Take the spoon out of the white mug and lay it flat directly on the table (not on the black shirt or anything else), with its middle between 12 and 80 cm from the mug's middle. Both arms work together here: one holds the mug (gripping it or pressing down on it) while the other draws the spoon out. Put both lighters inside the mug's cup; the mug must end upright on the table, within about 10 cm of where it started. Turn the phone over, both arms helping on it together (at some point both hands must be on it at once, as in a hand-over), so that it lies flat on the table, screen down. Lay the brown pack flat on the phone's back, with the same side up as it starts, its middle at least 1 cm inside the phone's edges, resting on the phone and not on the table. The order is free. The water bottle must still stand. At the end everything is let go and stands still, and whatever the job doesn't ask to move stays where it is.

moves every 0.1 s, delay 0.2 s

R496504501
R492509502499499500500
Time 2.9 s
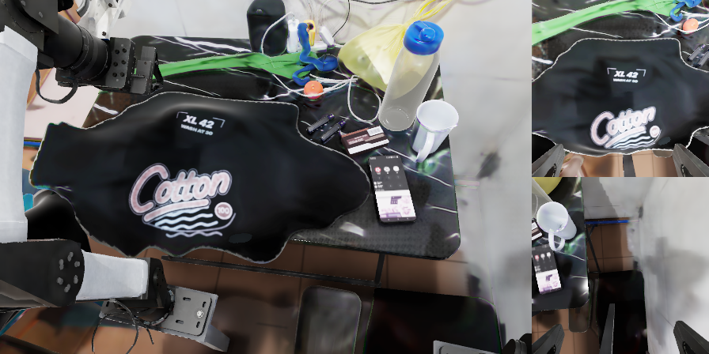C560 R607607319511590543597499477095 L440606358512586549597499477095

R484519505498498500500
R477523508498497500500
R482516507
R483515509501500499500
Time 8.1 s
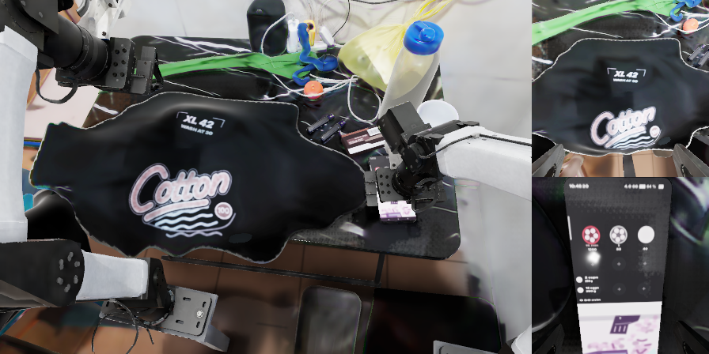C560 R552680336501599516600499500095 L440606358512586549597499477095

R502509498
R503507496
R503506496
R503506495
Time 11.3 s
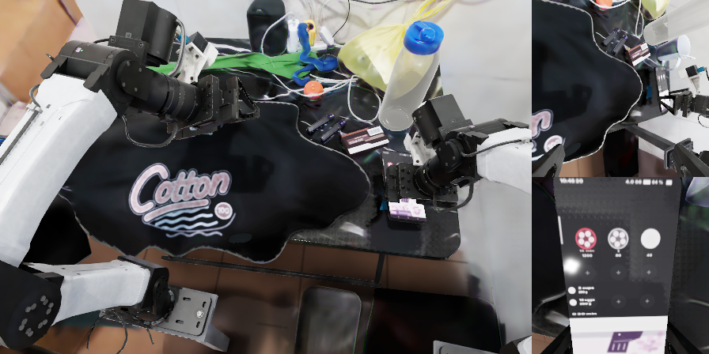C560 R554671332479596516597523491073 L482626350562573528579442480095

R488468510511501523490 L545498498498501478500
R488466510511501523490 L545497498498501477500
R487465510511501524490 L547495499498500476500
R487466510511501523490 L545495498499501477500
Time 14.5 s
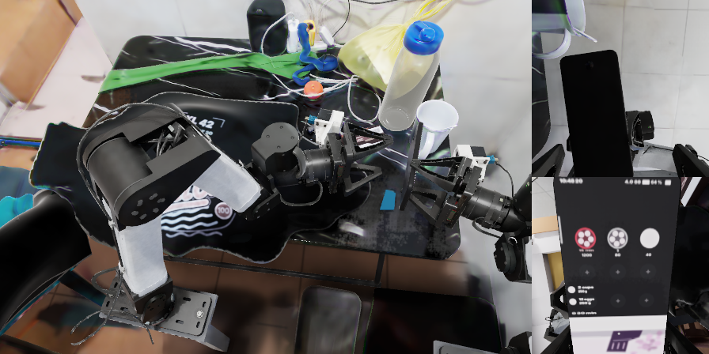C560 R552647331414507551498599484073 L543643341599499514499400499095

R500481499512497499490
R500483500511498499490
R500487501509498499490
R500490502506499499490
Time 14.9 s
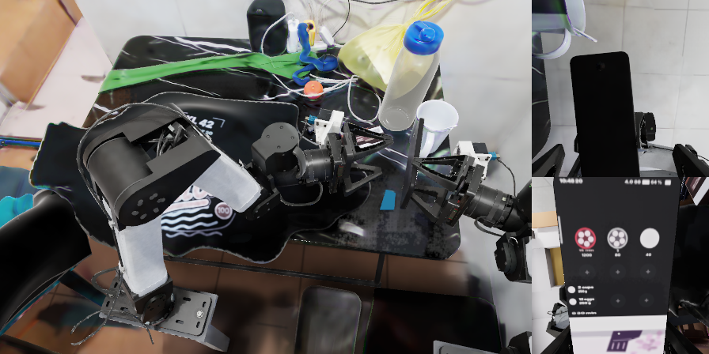C560 R552644330413504549498599489073 L543643341599499514499400499095

R501493503504500499490
R501496502
R501498501
hold
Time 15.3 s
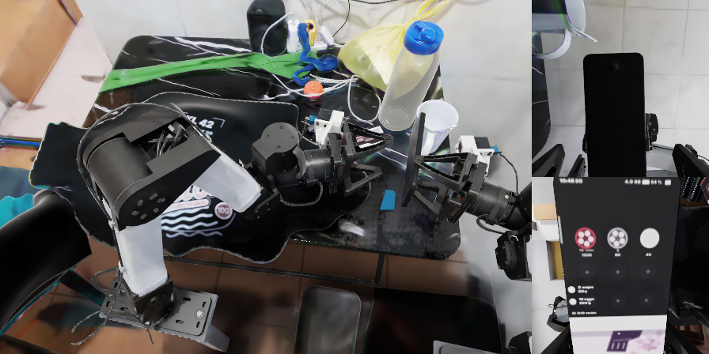C560 R552642331412502548499600494073 L543643341599499514499400499095

hold
hold
hold
hold
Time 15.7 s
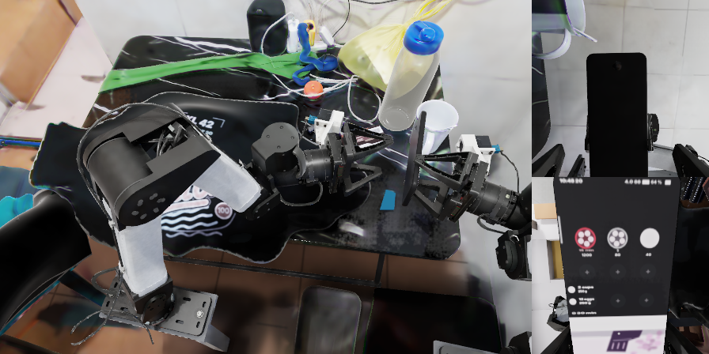C560 R552641330412502548499600495073 L543643341599499514499400499095

R500502501
hold
hold
hold
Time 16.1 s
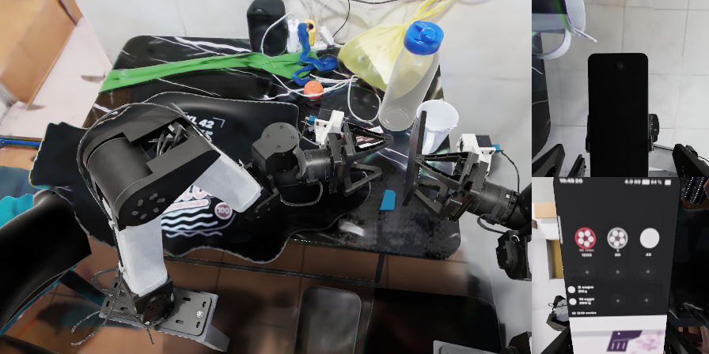C560 R552642330412502548499600495073 L543643341599499514499400499095

hold
hold
hold
L507500500
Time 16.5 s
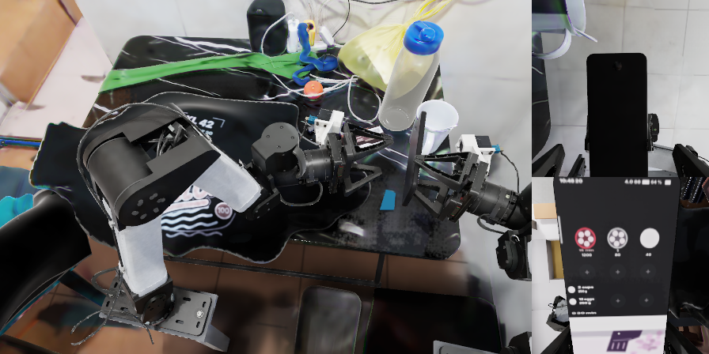C560 R552642330412502548499600495073 L543643341599499514500400499095

L513500499
L523499499
L528500499500499501500
L525501501
L519502502
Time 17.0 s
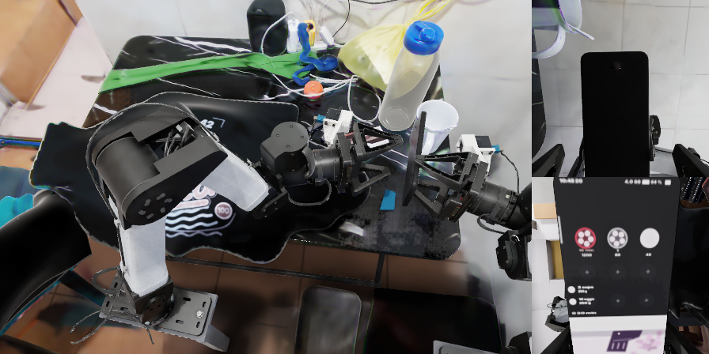C560 R552642330412502548499600495073 L549642340599499512499400499095

L511504504
L508504504
L504503503
L502502501
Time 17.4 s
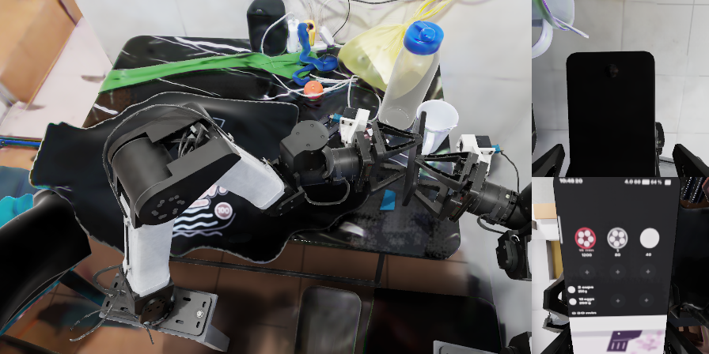C560 R552642330412502548499600495073 L555643341599500513500400499095

hold
hold
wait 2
L501501500500500500468
L501501500500500500468
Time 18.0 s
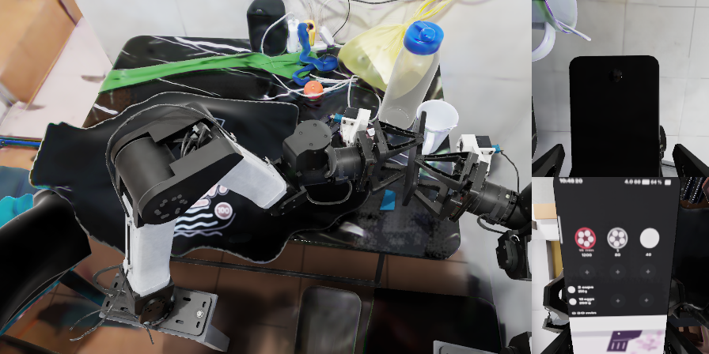C560 R552642330412502548499600495073 L555643341599500514500400499095

L500500500500500500483
L500498500501500499490
L500498500501500499490
L500498500501500499490
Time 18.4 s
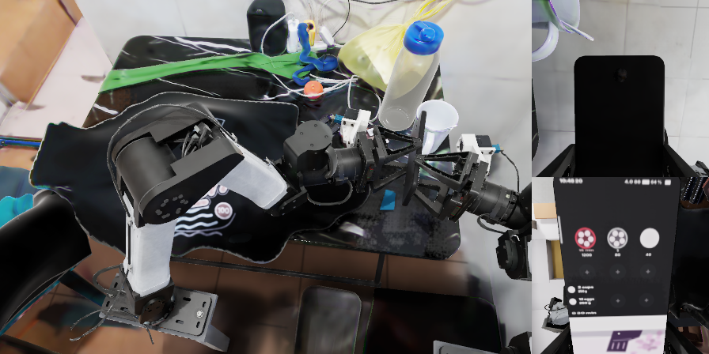C560 R552642331412502548500600495073 L555644341599501514501400500073

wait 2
R500500500499500500523 L500498500
R500500500499500500523
R500501500499500500516 L500497500
R500502499 L500493499
R500502498 L500491499
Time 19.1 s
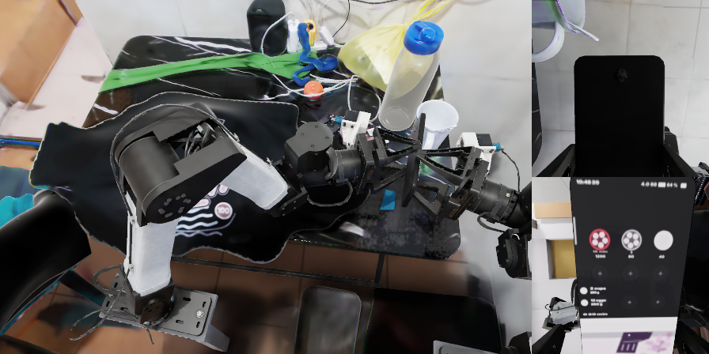C560 R552641331412502548500600496094 L555646341599502514502400501073

R500503498 L500491500
R500503498 L499491500
R499503498 L499491500
R505503495 L499493500502500500490
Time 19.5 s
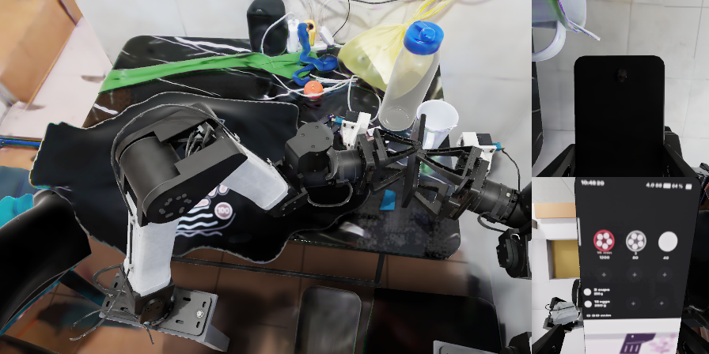C560 R552641331412502548500600496094 L555645341599502514502400500073

R510502492 L499494500503500502490
R521502489498500500500 L499498499504500508490
R527503487496499501500 L499502498505501512490
R529505490491498501500 L499507497507501518490
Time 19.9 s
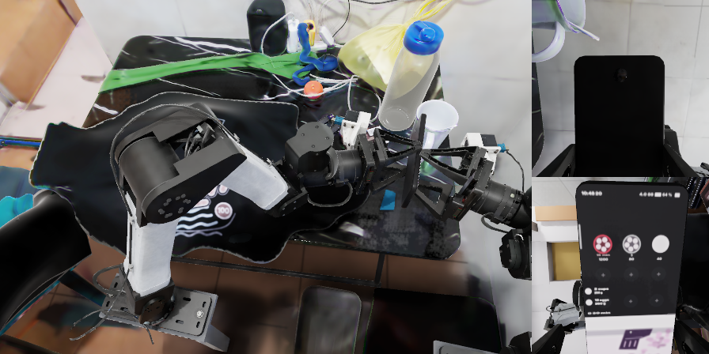C560 R556641331414502550500600495094 L555645341599504514504400498073

R528508494486497502500 L500512496508502522490
R523508505480496503500 L500516496508502526490
R519511513476496504500 L499520496508502527490
R515517516470497506500 L496523496508501529490
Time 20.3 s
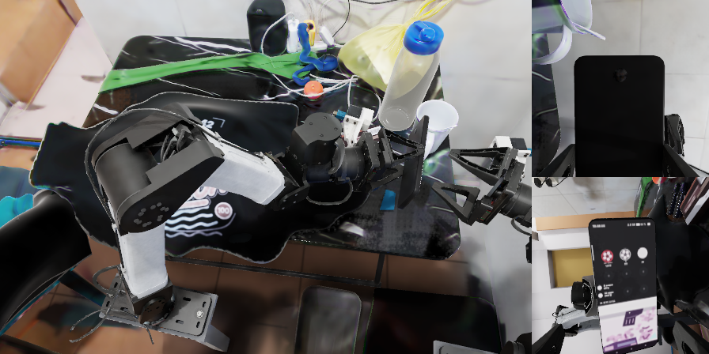C560 R567640331415506553500599489094 L555646340597519514520403490073

R514522515466498508500 L494525495508501530490
R516525514464499508484 L492525495508501530490
R516524513464500508484 L491523495508502530490
R515521512465500507474 L490522496509502529490
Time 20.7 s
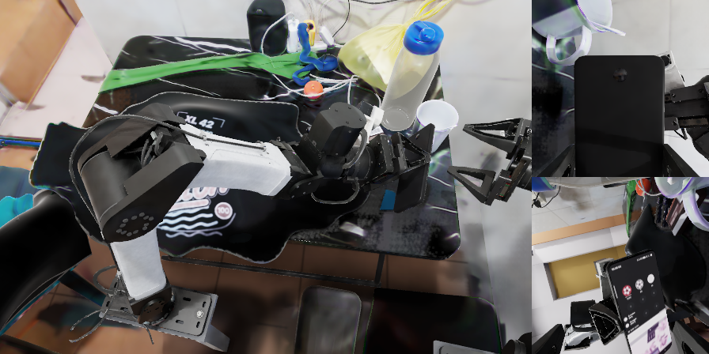C560 R574641341415516550498595467087 L556651339590541516543412480073

R515519512466500507483 L489521496509502529490
R515517513466501507474 L488524495508501530490
R516517514466501507482 L487528495508501531490
R516515514466502507473 L486533496507500533490
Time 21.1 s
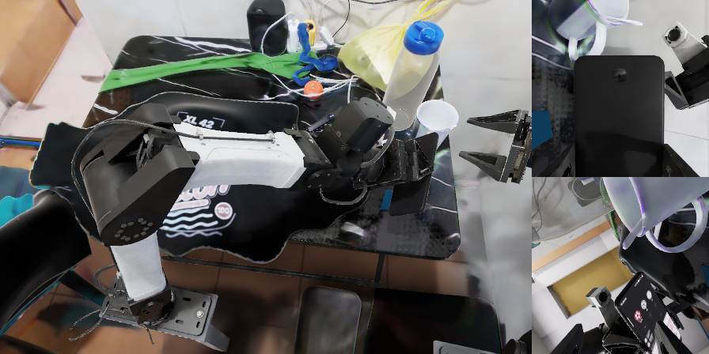C560 R581644350415526545495582443054 L556652338579558519561427470073

R516515515466502507482 L483538496507500534490
R514514512468502507491 L481539497507499535490
R512514509469502507500 L479536497507499535490
R508513503472502507500 L479533497507499534490
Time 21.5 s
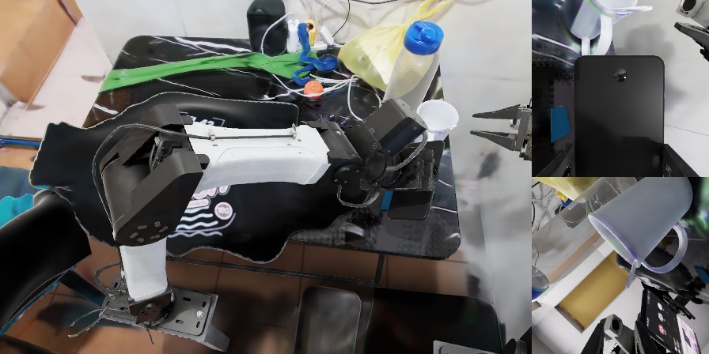C560 R587646359415535539493567426028 L557657336564573524576446462073

R505512499476502507500 L478531497508499534490
R501510494481502507500 L476532498508499534490
R499509493485502506500 L475533498508499534490
R499508493488501506500 L473537499507499531490
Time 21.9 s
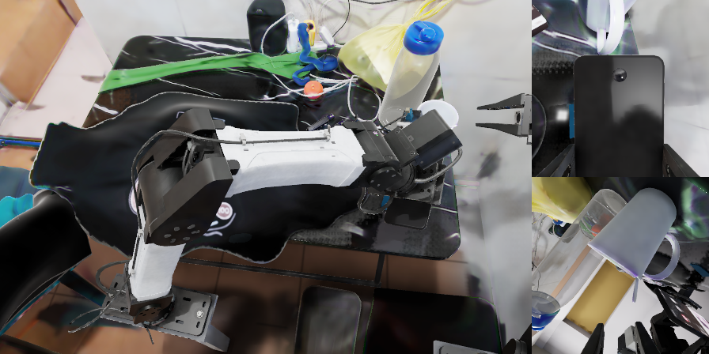C560 R590648362415539534492554416028 L558661335546583531585469457073

R499508495490501506500 L471540500506498529490
R499507496492501505500 L471541501504498523490
R499508497492501505500 L475539502502498518490
R499507497494501504500 L478533502501498514490
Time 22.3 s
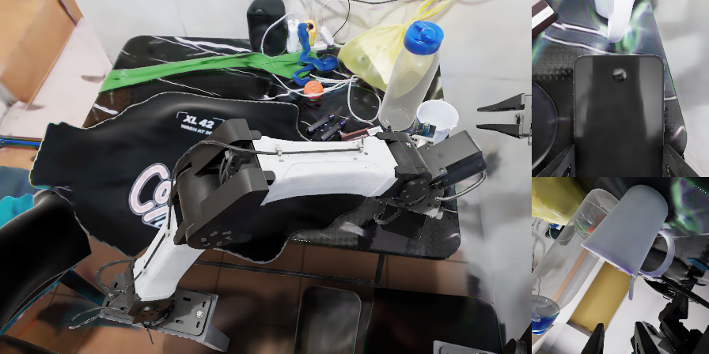C560 R590648361414540532491550414028 L556670334529588536589489455073

R500504498496501503500 L479530501501498512490
R500500499498501502500 L480531501501498511490
L479531500500498511490
R499498501 L479531499500498511490
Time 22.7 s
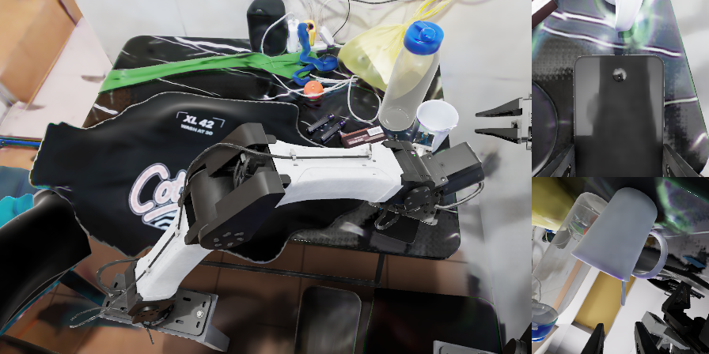C560 R590651360413539531489545412028 L556674335527589537589492455073

R499498501 L479527499500498511490
R499498501 L479526499500498511490
L480526499500498510490
L479526499500498511490
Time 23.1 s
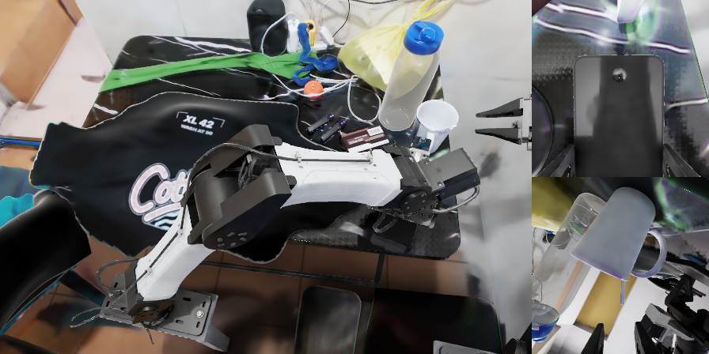C560 R590651360413539531488544411028 L556677335527589538589492456073

L478526499500498511490
L479525499500498511490
L478523499500498511490
L479522499500498511490
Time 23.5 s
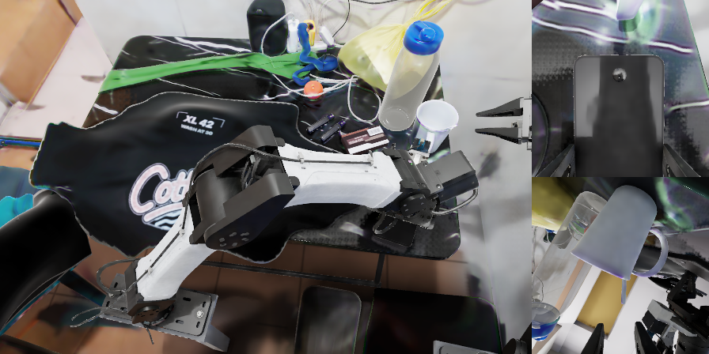C560 R590650361413538531488545411028 L556679335527589538589492456073

L478521498500499511490
L478521498499499511490
L477521498499498512521
L478520498499498511521
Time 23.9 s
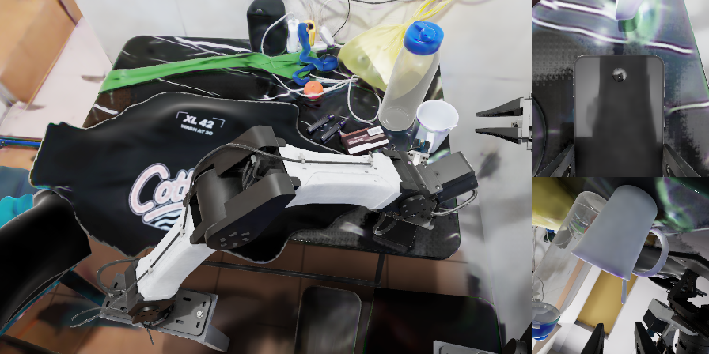C560 R590650361413538531488545411028 L556679335527588538589491455073

L478519498499498511515
L480517496498499510500
L484514496498499508500
L490508497499500505500
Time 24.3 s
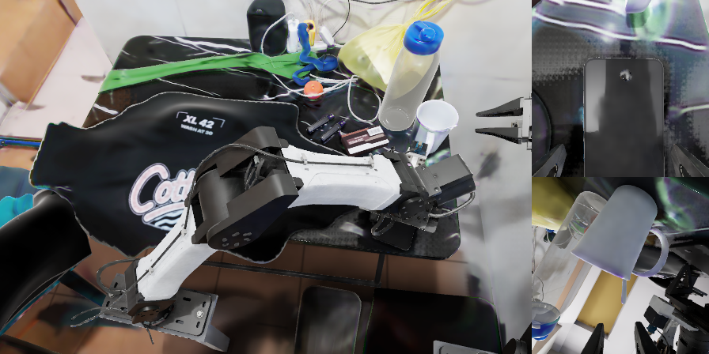C560 R590650361413538531488545411028 L553682335522589539590497456093

L490508497498500505500
L491508497498500505500
L491507497498500504500
L491507497498500504500
L491507498498500504500
L492507498499500504500
L492507498499500504500
L492507498499500504500
L492507498499500504500
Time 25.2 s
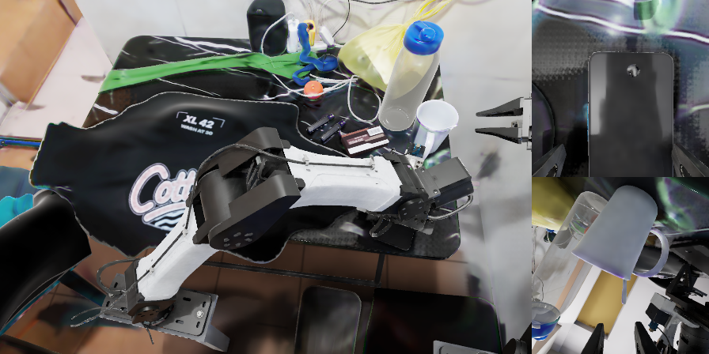C560 R590650361413538531488545411028 L553682335522589539590497457093

L492507498499500504500
L492503498499500504500
L492500498499500504500
L492491498499500504500
L492482498499500504500
L495472500502501503500
L500463503505501500500
L508458509511502495500
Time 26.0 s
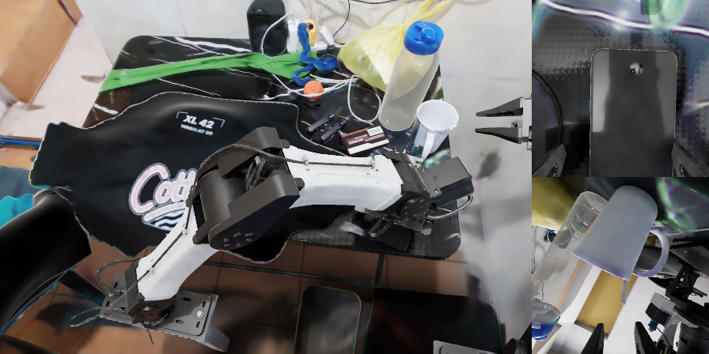C560 R590650361413538531488545411028 L551682335517591538590501457093

L516452514516503490500
L524448520521504486500
L530444524526505482500
L538443527529505477485
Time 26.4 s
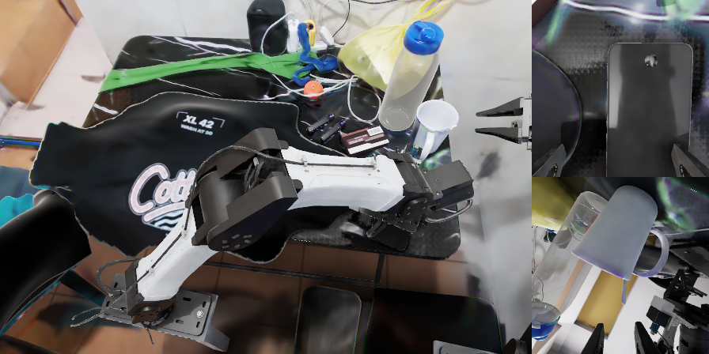C560 R590650361413538531488545411028 L547680335511589544589511455093

L543442528530506475485
L542443524524504475475
L544445525525504474482
L544446526526504473491
